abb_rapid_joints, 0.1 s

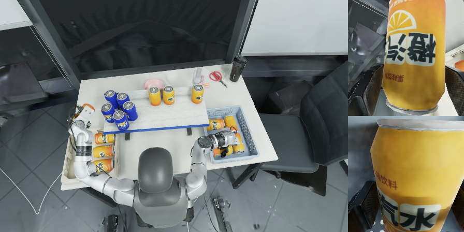R joints -87 -27 -112 26 -25 80 -63, 241 -334 24, -13 -1 -99, -99 -6 13, 67. L joints -68 79 -27 20 0 51 -51, 392 386 243, 74 27 -61, -28 -70 -65, 66. Camera -177 -47 1070, 55 -3 -84, -9 -100 -2
T_ROB_R: MoveAbsJ [-86.9,-26.8,-111.7,26.4,-25.4,79.6,-63.0], vmax, fine, tool0;
T_ROB_R: g_MoveTo 66.6;
T_ROB_L: MoveAbsJ [-68.1,78.6,-27.1,19.7,-0.3,51.3,-51.0], vmax, fine, tool0;
T_ROB_L: g_MoveTo 66.5;

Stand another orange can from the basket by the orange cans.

T_ROB_R: MoveAbsJ [-92.2,-29.3,-111.9,26.5,-26.5,80.2,-67.1], vmax, fine, tool0;
T_ROB_R: g_MoveTo 40.2;
T_ROB_L: MoveAbsJ [-83.1,79.9,-37.5,19.0,12.2,41.6,-57.6], vmax, fine, tool0;
T_ROB_L: g_MoveTo 40.0;
